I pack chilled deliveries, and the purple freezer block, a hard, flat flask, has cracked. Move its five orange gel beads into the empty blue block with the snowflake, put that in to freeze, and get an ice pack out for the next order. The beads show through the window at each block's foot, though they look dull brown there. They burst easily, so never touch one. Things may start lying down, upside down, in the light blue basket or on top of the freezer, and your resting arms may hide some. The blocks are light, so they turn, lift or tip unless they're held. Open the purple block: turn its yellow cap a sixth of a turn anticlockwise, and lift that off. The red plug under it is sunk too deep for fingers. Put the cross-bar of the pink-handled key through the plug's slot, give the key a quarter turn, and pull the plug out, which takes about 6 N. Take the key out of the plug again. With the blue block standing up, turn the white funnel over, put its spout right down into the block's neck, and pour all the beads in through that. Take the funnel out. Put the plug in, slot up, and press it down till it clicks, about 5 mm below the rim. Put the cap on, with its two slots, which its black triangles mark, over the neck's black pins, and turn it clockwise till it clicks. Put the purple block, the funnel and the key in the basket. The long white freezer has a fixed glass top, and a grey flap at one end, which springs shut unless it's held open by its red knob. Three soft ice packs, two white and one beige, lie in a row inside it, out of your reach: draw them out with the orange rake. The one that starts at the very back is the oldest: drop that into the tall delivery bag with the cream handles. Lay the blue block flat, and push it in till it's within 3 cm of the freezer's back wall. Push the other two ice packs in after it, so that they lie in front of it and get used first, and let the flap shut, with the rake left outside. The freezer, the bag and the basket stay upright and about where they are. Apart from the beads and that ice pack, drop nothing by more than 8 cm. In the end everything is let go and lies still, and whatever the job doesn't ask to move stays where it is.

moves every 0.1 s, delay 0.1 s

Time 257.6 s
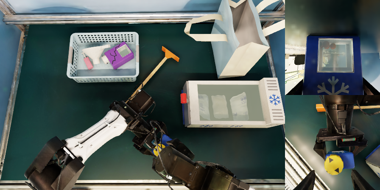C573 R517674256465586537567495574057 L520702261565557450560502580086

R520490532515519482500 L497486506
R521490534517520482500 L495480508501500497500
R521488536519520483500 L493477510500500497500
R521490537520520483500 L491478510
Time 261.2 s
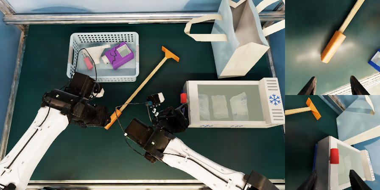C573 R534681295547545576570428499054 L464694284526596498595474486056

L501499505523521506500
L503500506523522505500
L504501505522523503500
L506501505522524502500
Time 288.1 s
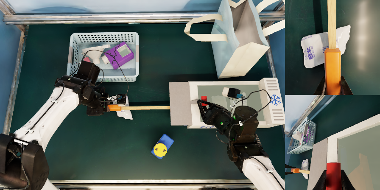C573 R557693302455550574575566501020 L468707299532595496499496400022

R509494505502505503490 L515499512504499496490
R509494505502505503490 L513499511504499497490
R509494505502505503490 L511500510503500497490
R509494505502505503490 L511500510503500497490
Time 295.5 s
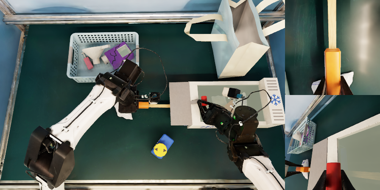C573 R557693302455550574575566501020 L495705302528596499499499400022

R509494505502505503490 L485503501500500504490
R509494505502505503490 L479503502501500503490
R509494505502505503490 L475503501
R509494505502505503490 L464501499500500502490
R509494505502505503490 L457497499
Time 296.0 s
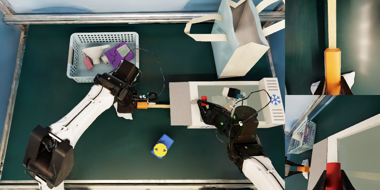C573 R557693302455550574575566501020 L493707302529596498498498400022

R509494505502505503490 L449495499501499503490
R509494505502505503490 L447494500502500503490
R509494506502505503490 L451494500502500503490
R509494505502505503490 L452493498501500503490
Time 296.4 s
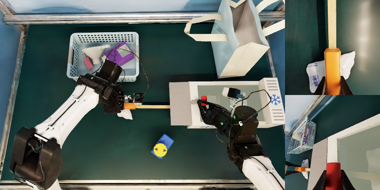C573 R557693302455550574575566501020 L480708302529596497499497400022

R509494505502505503490 L452493495500501504490
R509494505502505503490 L452492492499501504490
R509494505502505503490 L450492492499501505490
R509494505502505503490 L449492492500501505490
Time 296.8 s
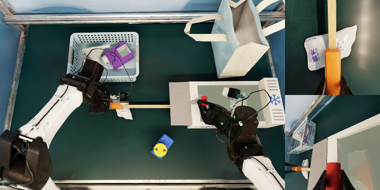C573 R557693302455550574575566501020 L467708302529596497500497400022

R509494505502505503490 L453492493500501504490
R509494505502505503490 L451492494500501505490
R510494505502505503490 L450493494500502506490
R509494505502505503490 L452493494500502506490
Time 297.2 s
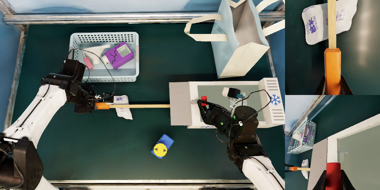C573 R557693302455550574575566501020 L453707302528596497500497400022

R509494505502505503490 L451492495500502506490
R509494505502505503490 L450491497500502506490
R509494506502505503490 L453490499501502506490
R509494505502505503490 L452490498500501506490
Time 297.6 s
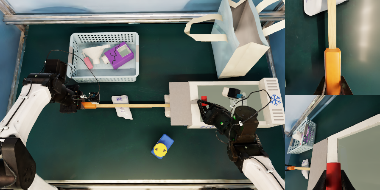C573 R557693302455550574575566501020 L440707302526597498500498400022

R509494505502505503490 L450490497500501506490
R509494505502505503490 L454491496499501505490
R509494505502505503490 L456488487498500506490
R509494505502505503490 L460485479498498507490
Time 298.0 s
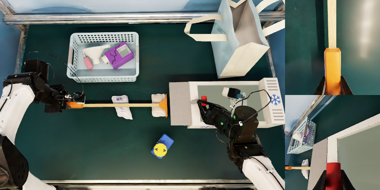C573 R557693302455550574575566501020 L426706302524597499501499400022

R509494505502505503490 L464483475497498507490
R509494505502505503490 L463478470497496508490
R509494505502505503490 L462475466497494509490
R510494505502505503490 L470480469497495508490
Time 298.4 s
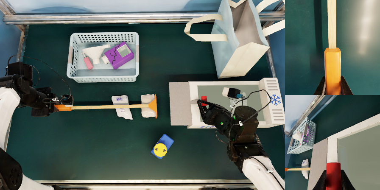C573 R557693302455550574575566501020 L416702298520598500505499400022

R509494505502505503490 L473481470496495508490
R509494505502505503490 L476483473496496507490
R509494505502505503490 L480486477496496506490
R509494505502505503490 L482487478496497505490
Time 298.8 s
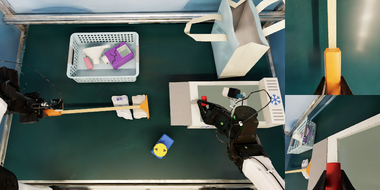C573 R557693302455550574575566501020 L408697292515599501510499401022

R509494505502505503490 L484488479496497505490
R509494505502505503490 L488490487498497505490
R509494505502505503490 L490491494499497505490
R509494505502505503490 L493493499500498504490
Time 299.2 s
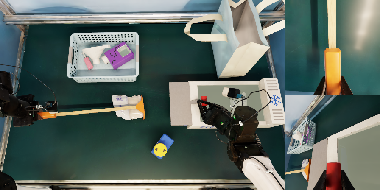C573 R557693302455550574575566501020 L405696289513599501513499401022

R509494505502505503490 L493493499499498504490
R509494505502505503490 L495495501500499502490
R509494505502505503490 L497496503500499501490
R509494505502505503490 L497496503
R509494505502505503490 L498498505500500499490
R509494505502505503490 L500499507500501498490
R509494506502505503490 L500499507
R509494505502505503490 L500498505
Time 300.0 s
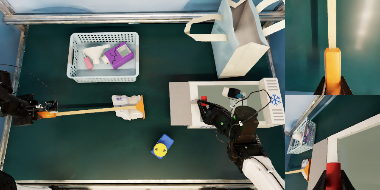C573 R557693302455550574575566501020 L405696290514599501512499401022

R509494505502505503490 L500497503
R509494505502505503490 L500496503
R509494505502505503490 L500497502
R509494505502505503490 L501498500
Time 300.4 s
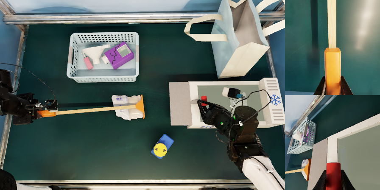C573 R557693302455550574575566501020 L405696291514599501512500401022

R509494505502505503490 L501499499
R509494505502505503490 L501500498
R509494505502505503490 L501500498
R509494505502505503490 L501500498
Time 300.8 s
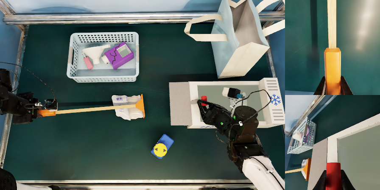C573 R557693302455550574575566501020 L405695291515599501511499401022

R509494505502505503490
R509494505502505503490
R509494505502505503490
R509494505502505503490
R509494505502505503490 L496498494500499502490
R509494505502505503490 L493495489499498504490
R509494505502505503490 L491494485498497505490
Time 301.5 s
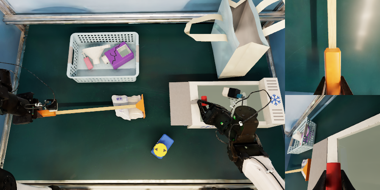C573 R557693302455550574575566501020 L405695291515599501512499401022

R509494505502505503490 L490493482498497506490
R509494505502505503490 L489492482498497506490
R509494505502505503490 L488492483499497507490
R509494505502505503490 L490494487499498506490
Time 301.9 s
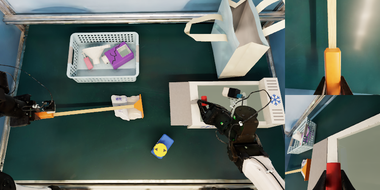C573 R557693302455550574575566501020 L403694288514599500514498401022

R509494505502505503490 L492496490499499505490
R509494505502505503490 L495497495500500504490
R509494506502505503490 L496498499501500503490
R509494505502505503490 L504503509502502501490
R509494505502505503490 L513509518504503499490
R509494505502505503490 L522514527504505497490
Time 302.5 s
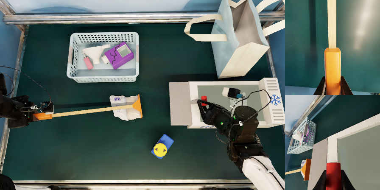C573 R557693302455550574575567501020 L403694288514599500515498401022

R509494505502505503490 L529517535505506495490
R509494505502505503490 L532518538505507493490
R509494505502505503490 L533515539506506493490
R509494506502505503490 L533514538506506494490
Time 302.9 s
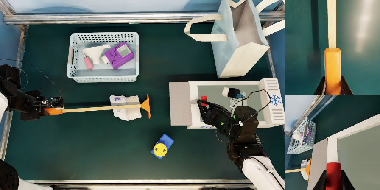C573 R557693302455550574575567501020 L411699295519598499508498400022

R509494505502505503490 L532512534505505494490
R509494505502505503490 L536510530504504495490
R509494505502505503490 L539507527504502496490
R509494505502505503490 L535504522504501497490
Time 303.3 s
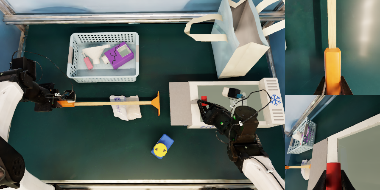C573 R557693302455550574575567501020 L421704303525597499502499400022

R509494505502505503490 L538504514503500497490
R509494505502505503490 L539505507501499497490
R509494506502505503490 L530505504501498498490
R509494505502505503490 L532503502501498497490
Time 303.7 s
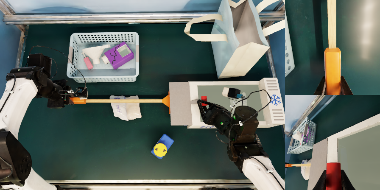C573 R557693302455550574575567501020 L432705307527596500499500400022

R509494505502505503490 L533501501502498497490
R509494505502505503490 L539501501502498497490
R509494505502505503490 L543500501502499497490
R509494505502505503490 L548499500503499497490
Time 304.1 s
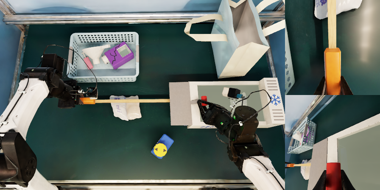C573 R557693302455550574575567501020 L442706306528596498500498400022

R510494505502505503490 L548499499503498497490
R509494505502505503490 L539499499503497497490
R509494505502505503490 L539497499504497497490
R509494505502505503490 L541496499504497497490
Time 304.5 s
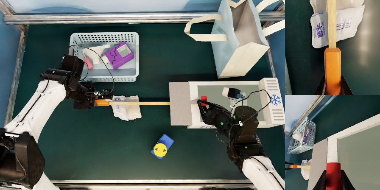C573 R557693302455550574575567501020 L456707305529596497499497400022

R509494505502505503490 L540496499504498497490
R509494505502505503490 L544494499504498498490
R509494505502505503490 L546495499503498498490
R509494505502505503490 L542495501503497498490
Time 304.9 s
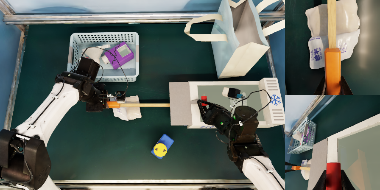C573 R557693302455550574575567501020 L467707302530595496499496400022

R509494505502505503490 L542494504504497498490
R509494505502505503490 L540495507504497498490
R509494505502505503490 L537497507504497498490
R509494505502505503490 L528499507504498498490
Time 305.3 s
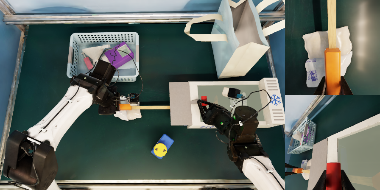C573 R557693302455550574575567501020 L479706300530595495499495400022

R509494505502505503490 L523500507504498498490
R509494505502505503490 L521499509504499498490
R509494505502505503490 L522499510505500498490
R509494505502505503490 L522499509505501497490
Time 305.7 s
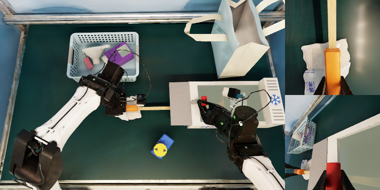C573 R557693302455550574575567501020 L485706299531595494500494400022

R509494505502505503490 L520499507505501497490
R509494505502505503490 L517499508505500498490
R510494505502505503490 L517498510505500497490
R509494505502505503490 L518497512505499497490
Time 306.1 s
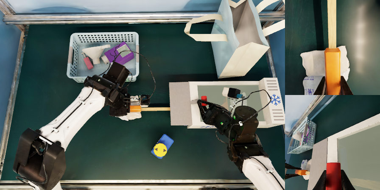C573 R557693302455550574575567501020 L488707298531595494500494400022

R509494505502505503490 L518497513505499497490
R509494506502505503490 L516497512505499497490
R509494505502505503490 L513498510505500497490
R509494505502505503490 L511498508505500497490
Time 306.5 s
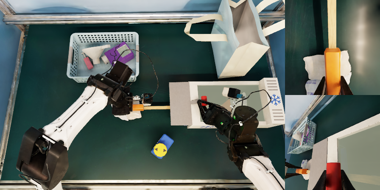C573 R557693302455550574575567501020 L490707300531595495501494400022

R509494505502505503490 L510498508505500497490
R509494505502505503490 L510498508505500497490
R509494505502505503490 L510498508505501497490
R509494505502505503490 L508498506504501498490
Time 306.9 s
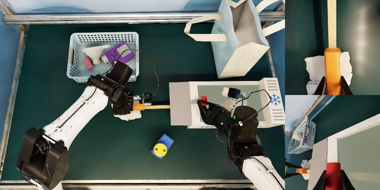C573 R557693302455550574575567501020 L491707300532595496501495400022

R509494505502505503490 L506499504503501499490
R509494505502505503490 L503499503
R510494505502505503490 L501500502
R509494505502505503490
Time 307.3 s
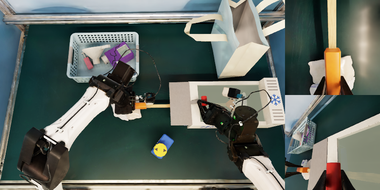C573 R557693302455550574575567501020 L493706301534594498500498400022

R509494505502505503490
R509494505502505503490
R509494505502505503490
R509494506502505503490 L502500500
R509494505502505503490 L506500500500499501490
R509494505502505503490 L513500498499499502490
R509494505502505503490 L519501497498499502490
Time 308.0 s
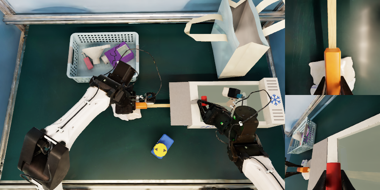C573 R557693302455550574575567501020 L494706302534594499500499400022

R510494505502505503490 L524500496497499502490
R510494505502505503490 L526500495497499502490
R509494505502505503490 L526500497
R509494505502504503490 L524500498
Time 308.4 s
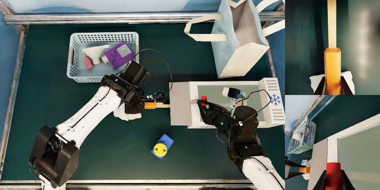C573 R557693302455550574575567501020 L503706301534594498499498400022

R509494505502505503490 L516500499499498501490
R509494505502505503490 L512499500
R509494505502505503490 L510499501500498501490
R509494505502505503490 L511499503
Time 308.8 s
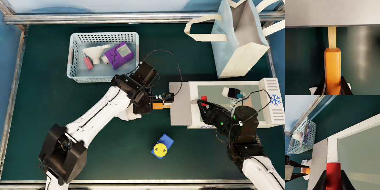C573 R557693302455550574575567501020 L510706301534594497500497400022

R510494505502505503490 L511499502501499501490
R509494505502505503490 L509499501
R509494505502505503490 L506498501
R509494505502505503490 L505499501
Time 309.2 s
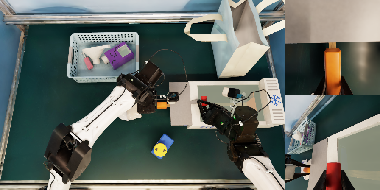C573 R557693302455550574575567501020 L514706302534594498500498400022

R509494505502505503490 L506499500
R509494506502505503490 L507499500
R509494505502505503490 L505499500
R509494505502505503490 L502500500
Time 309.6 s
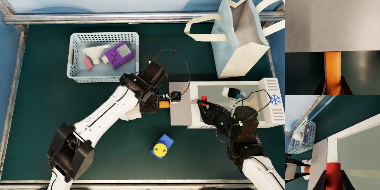C573 R557693302455550574575567501020 L516706302533594498500498400022

R509494505502505503490
R509494505502505503490
R510494505502505503490
R509494505502505503490
R509494505502505503490
R509494505502505503490
R509494505502505503490
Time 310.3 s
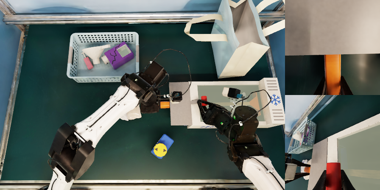C573 R557693302455550574575567501020 L516706302533594498500498400022

R509494505502505503490
R509494505502505503490
R509494505502505503490 L499501499500500503490
R509494505502505503490 L498501499500500504490
R509494505502505503490 L499501499500500506490
R509494505502505503490 L498500499500500507490
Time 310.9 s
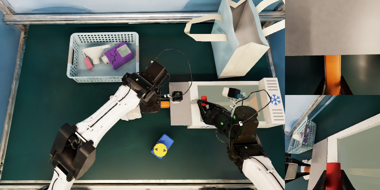C573 R557693302455550574575567501020 L516706302531595499501498400022

R509494505502505503490 L498501499500500507490
R509494505502505503490 L497501498499500507490
R509494505502505503490 L496502498499500505490
R509494505502505503490 L497501499
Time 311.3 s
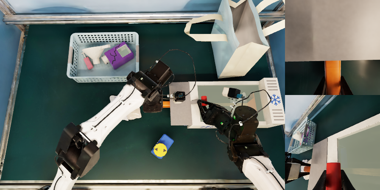C573 R557693302455550574575567501020 L517706303526597499500499400022

R509494505502505503490 L492500501501501501490
R509494505502505503490 L488498504502501499490
R509494506502505503490 L481499503
R510494505502505503490 L476497499
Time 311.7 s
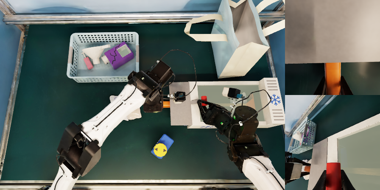C573 R557693302455550574575567501020 L517707303526597499500499400022

R509494505502505503490 L466492498501501499490
R509494505502505503490 L459489497
R509494505502505503490 L452490498
R509494505502505503490 L449490500
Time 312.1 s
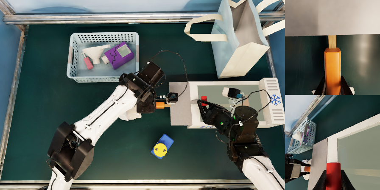C573 R557693302455550574575567501020 L509708302527596499500499400022

R510494505502505503490 L456490500
R509494505502505503490 L456491500502502499490
R509494505502505503490 L455492499502502499490
R509494505502505503490 L456492497502503499490
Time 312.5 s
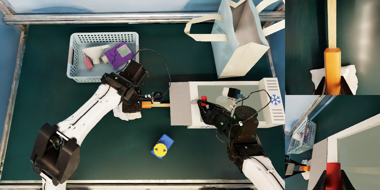C573 R557693302455550574575567501020 L496708303526596498501498400022

R509494506502505503490 L453491498502502499490
R509494505502505503490 L452491497503502499490
R509494505502505503490 L456492496503503499490
R509494505502505503490 L455493494501503499490
